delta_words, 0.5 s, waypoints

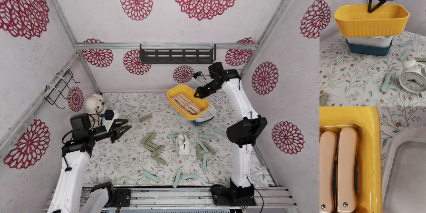R 226 556 553, -42 84 33, 80 18 57, 6. L -148 510 317, 83 22 51, 52 0 -85, 35. Camera 792, 0 77 64, 100 -1 0

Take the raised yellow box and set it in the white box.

R right 106 down 27 away 57 tipaway 3 cw 12 close 6 L left 2 down 2 away 2 ccw 1 tipright 1 open 1
